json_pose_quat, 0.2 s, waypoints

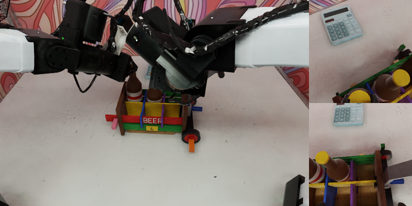R 270 -79 204, 76 -3 -65, -13 -99 -11, 68. L 351 43 192, 68 -47 -57, -57 -82 0, 21. Camera -127 -34 495, 74 2 -68, 0 -100 -3
{"right": {"position": [0.270, -0.079, 0.204], "rotation": [0.024, -0.905, 0.083, -0.416], "gripper": 0.068}, "left": {"position": [0.351, 0.043, 0.192], "rotation": [0.136, 0.846, -0.265, 0.442], "gripper": 0.021}}

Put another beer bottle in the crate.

{"right": {"rotation": [0.023, -0.905, 0.082, -0.416], "gripper": 0.069}, "left": {"position": [0.351, 0.040, 0.170], "rotation": [0.139, 0.841, -0.260, 0.454], "gripper": 0.000}}
